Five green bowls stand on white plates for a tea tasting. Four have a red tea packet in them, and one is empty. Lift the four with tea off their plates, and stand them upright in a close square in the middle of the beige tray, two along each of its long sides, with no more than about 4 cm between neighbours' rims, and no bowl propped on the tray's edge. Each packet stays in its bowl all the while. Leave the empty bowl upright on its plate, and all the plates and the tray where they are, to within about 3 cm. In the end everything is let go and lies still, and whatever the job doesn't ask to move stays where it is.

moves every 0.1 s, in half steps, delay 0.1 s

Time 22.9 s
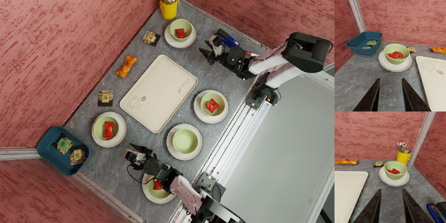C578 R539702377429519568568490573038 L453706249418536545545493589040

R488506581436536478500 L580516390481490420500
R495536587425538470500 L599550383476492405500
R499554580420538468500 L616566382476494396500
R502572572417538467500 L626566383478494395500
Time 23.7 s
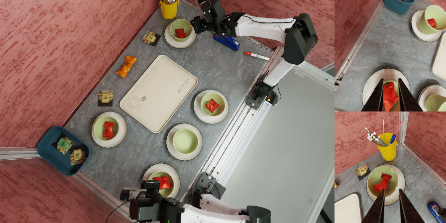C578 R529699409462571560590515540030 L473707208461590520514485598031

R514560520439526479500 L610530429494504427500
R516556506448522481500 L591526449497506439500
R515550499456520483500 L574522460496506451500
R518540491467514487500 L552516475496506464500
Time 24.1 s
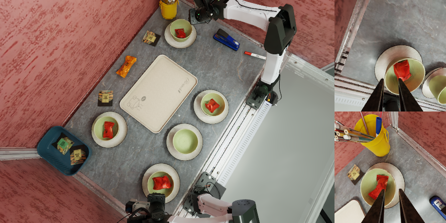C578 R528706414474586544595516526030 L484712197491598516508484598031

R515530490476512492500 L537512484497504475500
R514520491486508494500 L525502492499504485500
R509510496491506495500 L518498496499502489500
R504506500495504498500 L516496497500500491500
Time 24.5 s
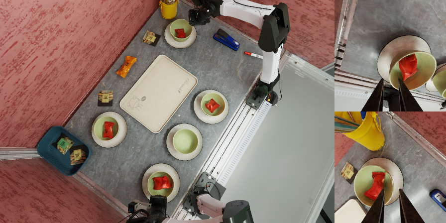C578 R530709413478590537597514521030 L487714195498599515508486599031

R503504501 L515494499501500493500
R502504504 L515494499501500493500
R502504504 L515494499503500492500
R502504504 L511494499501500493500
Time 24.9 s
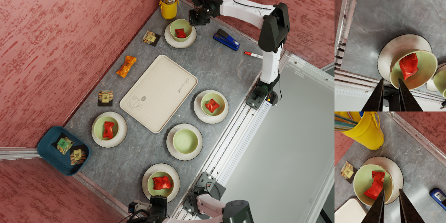C578 R530709412478591537597515521030 L488714195499599515508486599031

R504504503 L507496501
R503502501 L505498502
hold
hold
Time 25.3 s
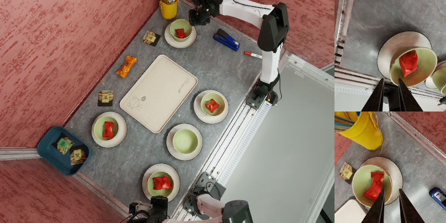C578 R530710413479591536597514519030 L489713195502599515507485599031

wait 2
R497516508 L499512503
R496532515 L499524507
R491558513 L500544509
R486574509 L503562510
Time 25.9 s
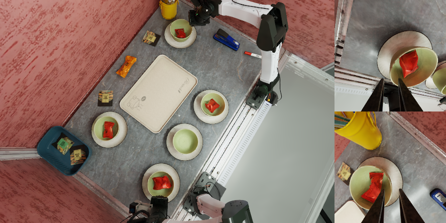C578 R530714414480591536597514519030 L489715195502599515508485599031

R487570502 L500558509
R488558499 L494546505
R489532501 L488528503500498504500
R490512503 L490518503
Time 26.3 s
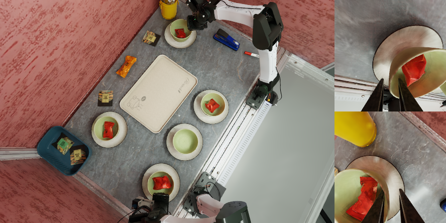C578 R530723415481592535597513518030 L490722196503599515508485599031

R494506501 L495512503
R496508497 L500510504
R497508495 L502510504
R499508494 L503510505
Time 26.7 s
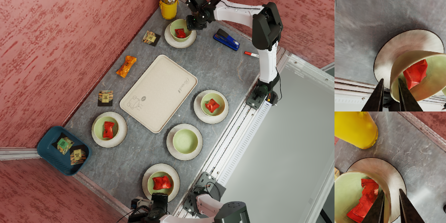C578 R529723415480591536597515519030 L489722196502599515508485599031

R502508495499500498470 L503508505500498500470
R501504497499500498470 L502504504500498500470
R504482498501500497488 L501486502501498502487
R507464497500500496492 L501470502501500502495
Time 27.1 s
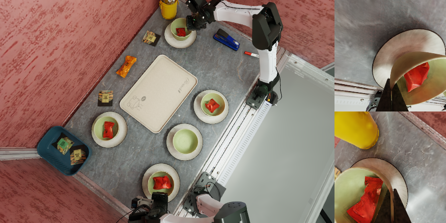C578 R528723415478591536597516518008 L489723197502599515507485599006

R507438497500500496492 L500442500501500502495
R505412497501500497492 L500416500501500502495
R499404503 L496414500
R493404508507498505492 L503428501
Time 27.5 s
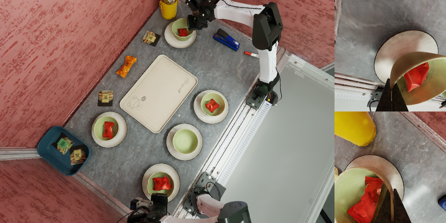C578 R530720414483593533598512518008 L488717196501599514507486599006

R493420508507498505492 L513456505
R495432507508500507492 L515472504
R493440508508500507492 L508478503
R491444509509500509492 L503478501
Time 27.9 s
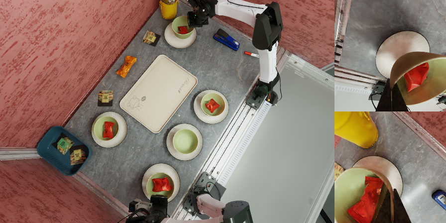C578 R530716414484593532598511517008 L489713196503599515507485599006

R489444510511498508492 L498478501
R486442513512498510492 L498478501
R486444513512498510492 L496480502
R491452509509500509492 L499488503
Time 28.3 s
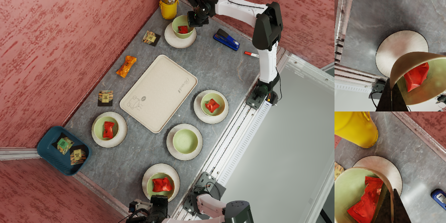C578 R530715414484593533598511517008 L489711196502599515507485599006

R494464505508500507492 L501496502
R497482504
hold
R498508501
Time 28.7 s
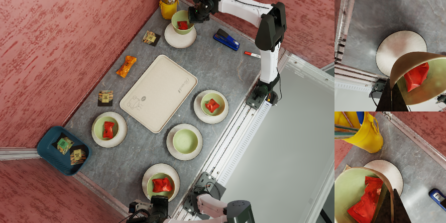C578 R529708415480591536597514518008 L490710196502599514507485599006

R498510501
R498510501
R498510501
R500510500
R501510497
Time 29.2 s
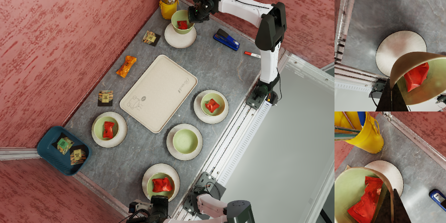C578 R529708415479591537597515518008 L490710197502599515507485599006

R501512497
R503512496
R503510496
R501508497
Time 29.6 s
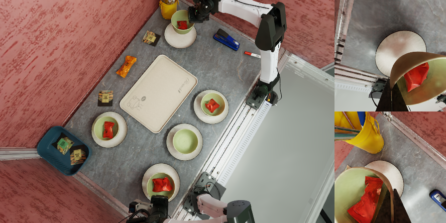C578 R529708415479591537597515518008 L490710197502599515508485599006

R501506497
hold
R500504500
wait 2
R495496494 L499492512
R492488488499498498492 L498482523
R477482462499496498492 L497472563500502500495
R464476440497494499492 L500468600499502498495
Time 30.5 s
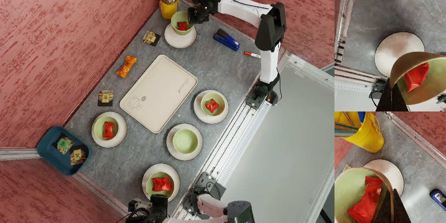C578 R528709413480591536597513519008 L488708200501599515511485598006

R446474411498492501492 L503470639501502497495
R436470391499490503492 L504474656500498496495
R432470382502490504492 L501484662500494496495
R435472380502490504492 L493494665499492494495
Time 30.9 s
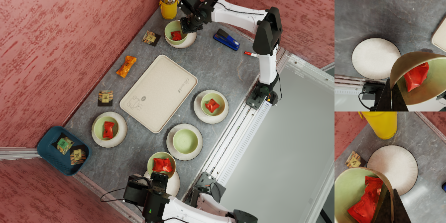C578 R517710396478592533595512529008 L489703226503599515525485596006

R441478382502490504492 L488502664498492496495
R444484385502490504492 L481504667498494501495
R447494390502492504492 L477512669500494504495
R446504393501492502492 L477518669501496506495
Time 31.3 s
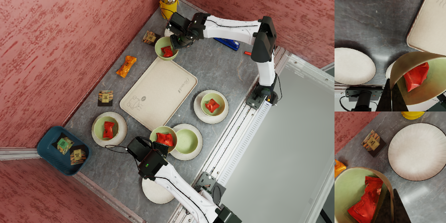C578 R505710375474591531591513539008 L489704253508599513530485594006

R448518405501496502492 L477530660501498506495
R447532419501498502492 L477540654499498507495
R460550446 L478556624499496507495
R469560468501504502493 L481570598499496507495
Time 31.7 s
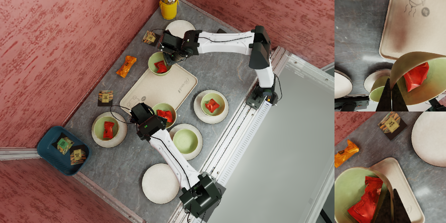C578 R498713360472591529588513545008 L488709277509599514534484593006

R481556494501506502492 L483574553499494507495
R492556506503508501492 L484572526499494507495
R498548510502508499493 L483554511500494509495
R498540510502506499493 L487546504500494509495
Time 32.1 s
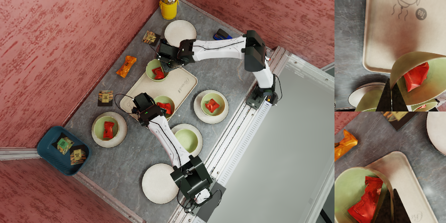C578 R495721356471591529588514545008 L487720286510599514534484593006

R497526508 L487534502497496508495
R499516507 L489526501497496508495
R502514508 L490520498496496506495
R503514507 L492518497496496506495
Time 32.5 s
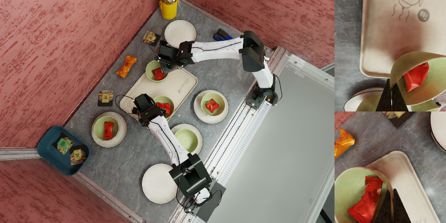C578 R494722356470591529588514545008 L486722287508598515534483593006

R505514506 L493518495494496505495
R505514506 L495518494494496505495
R505514506 L495516494495496503495
R504512505 L498510496
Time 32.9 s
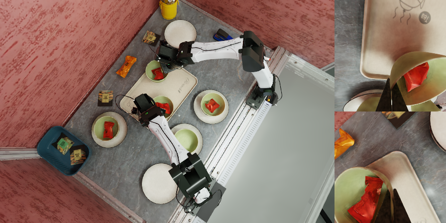C578 R494723357471591530589514544008 L486724286507599514533485593006

R504506505 L499504498
R502502504
hold
hold
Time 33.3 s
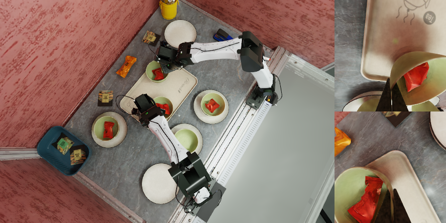C578 R495724357472591530589513544008 L485725286506599513532486594006

hold
R502498499500500500515 L502498499500502500518
R502498499500500500515 L500496500500502500518
R504484500500500500513 L501482497500502500515
R510470502 L499468494
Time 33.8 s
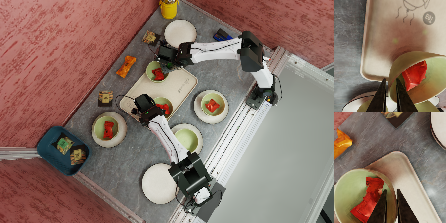C578 R494724357470591530589514543022 L485725286506599513532485594022

R517428503 L497428490
R522386505 L493388486
R542372486499496498508 L472378478502502504508
R568376471497494499508 L453384467503504505508
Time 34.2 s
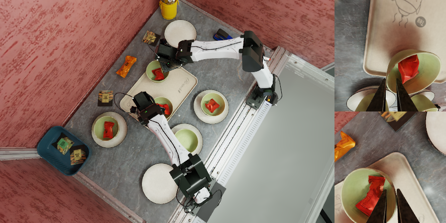C578 R494715357471591530589514543025 L484714288505599515533484593026

R616408442495490494500 L411418445503506510500
R648446420490486489500 L376448431502510513500
R664478398486478485500 L352470427505514520500
R660486389482474486500 L342484435508520525500
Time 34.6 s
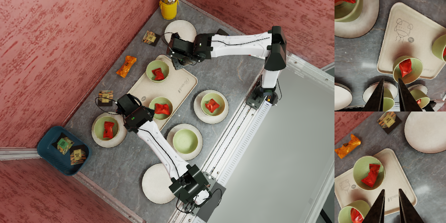C578 R514704349472592528587513547029 L466702280498598520534482592030

R655494389481472489500 L342504441507524528500
R656498391480472490500 L338514450509528531500
R654508392481474489500 L337516457511528532500
R652514395480476487500 L338514463514526533500
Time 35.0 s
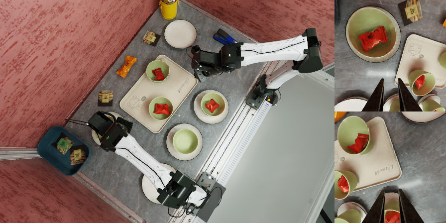C578 R535704335472594519582513556029 L446704271489597523541483590030

R638522409483480488500 L353514471512524530500
R628526420485484487500 L366516476512522525500
R605528438488490488500 L394520483510518520500
R588530448490494489500 L415524486507516514500
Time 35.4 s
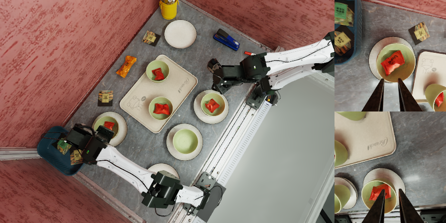C578 R556707320473596510575515565029 L421708265478593530550485585030

R564530467493498490500 L445522491505512511500
R547528477494500492500 L461518497506510508500
R528516489495502494500 L475510499505506506500
R518506491496500495500 L481506498504504505500
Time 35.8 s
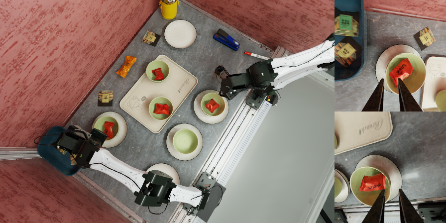C578 R563711317475596508575514565029 L416711264477592532554485583030

R512500492 L484508494
R514500491496496495500 L486508494
R514500493496496495500 L488510493
R514500493496496495500 L488510493
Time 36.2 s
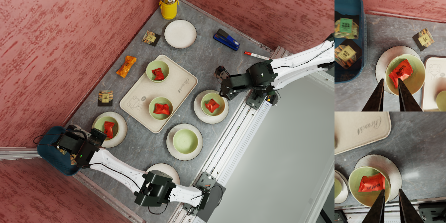C578 R563712316475597508576514564029 L416710264476591533555485582030

R514500493 L488508493
R513502496 L491506495
R513502498 L496500500
R509504500 L497496504
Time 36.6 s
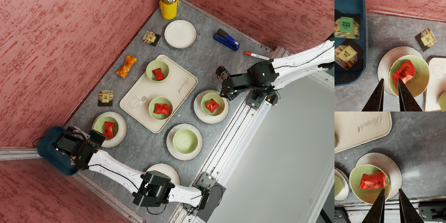C578 R564711316475597506575515564029 L414712263476591533555485582030

R504502500 L497492504
L499494503
L499496503
hold
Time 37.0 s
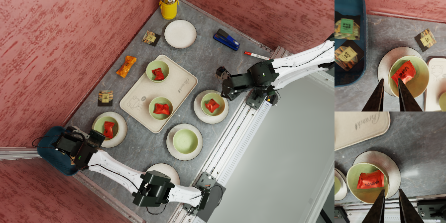C578 R565712316477597506575514564029 L414712263476591534555485582030

hold
R492512497 L499514503
R486526494 L497530504
R482546491 L500556504
R480562492 L507582505
R479552494 L512582506
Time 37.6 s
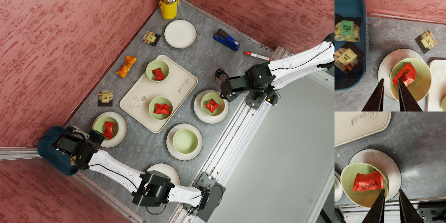C578 R565716315479598506574512566029 L413715264475591534555485582030

R477538493499504507500 L506562508
R478518495500504509500 L499534507
R483508497499504507500 L498516505
R487504500500504504500 L502512504
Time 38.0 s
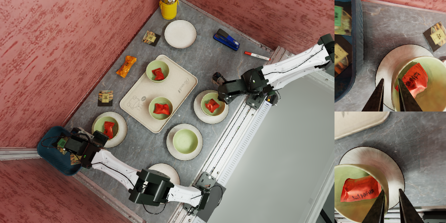C578 R564722314478597506574513566029 L413723263475591534555485582030

R487502502502504504500 L507514501
R490502503 L509516500
R492502502 L511516499
R493502503501504502470 L511514499498500496470
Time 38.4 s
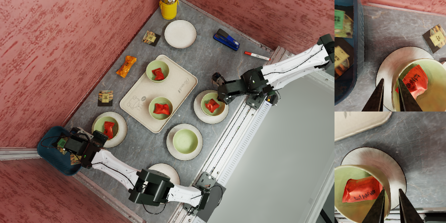C578 R563722314477597505574514566029 L413723264474590534555485582030

R495500503501504502470 L507508501498500496470
R497482504501502502488 L503482501497500499487
R500468504502502499495 L501464497497500499493
R500442504502502499495 L501436497497500499493
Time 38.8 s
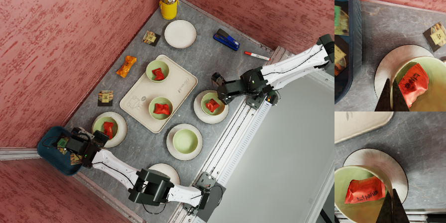C578 R563722314477597505574514565006 L414724264476591534555484582008

R496416502501502502495 L498410501500500500493
R490414498498502505495 L495406504
R493424499499500507495 L499418503
R500452500 L506450499
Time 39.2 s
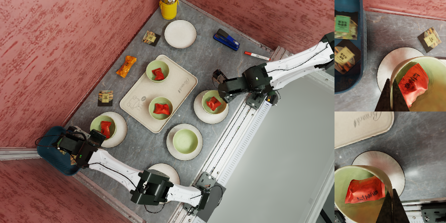C578 R562713314478597507575512565006 L413714264475591533555485582008

R503470501 L510470497
R497476499 L504476500
R492474497497500508495 L499472503
R489474496495500509495 L495472504503500505493
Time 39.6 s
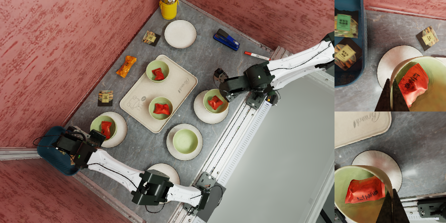C578 R564712315481598508575509565006 L415713263478592532555484582008

R487474495496500511495 L494474505503500507493
R487476495496500511495 L495478503
R489484496496500506495 L496482502
R495492498 L496482502
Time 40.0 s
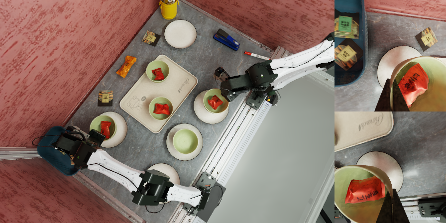C578 R563709314477597507575513565006 L414712263477592532555485582008

L496482502
L497482504
L496484502
L497484504
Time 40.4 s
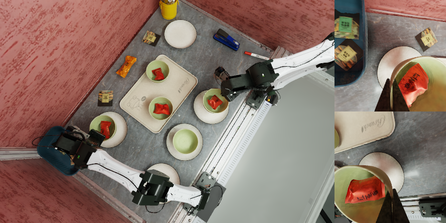C578 R562709314477597507575514565006 L414712263477592533555485582008

L498486501
L500490500
L500496500
hold
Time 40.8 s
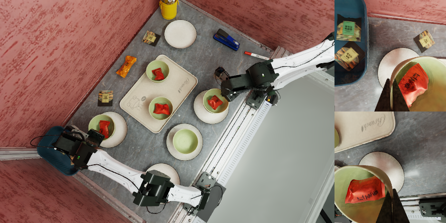C578 R562709314477597506575514565006 L413710264475591534555485582008

L502506499
L502506499
L502506499
L502506499
L502506499
L502506499
L502506499
L502506499
R495492503 L510496506
R487484506 L517488516
R459478520501506502495 L545482547499494498493
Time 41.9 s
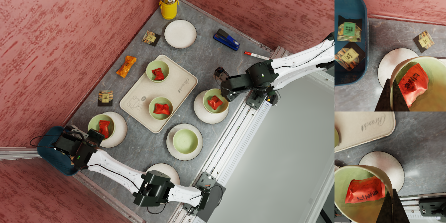C578 R562708314477597506575514565006 L414709264475591534555485582008

R436478533501510502495 L572476574499490498493
R406490550502516499495 L598478601500482500493
R387500557500518500495 L607478619502476504493
R376512560500522500495 L601490622503468505493
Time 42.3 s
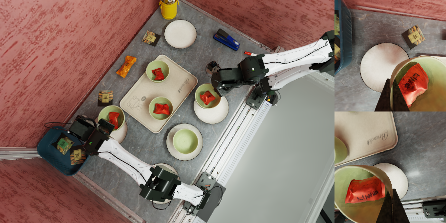C578 R549705321479597509581512558006 L430709280477592531553485583008

R373520559500522504495 L592502617503462507493
R381530553499520507495 L580518606503460507493
R392540548499518507495 L573526596503460507493
R419552535500514504495 L554538578503464507493
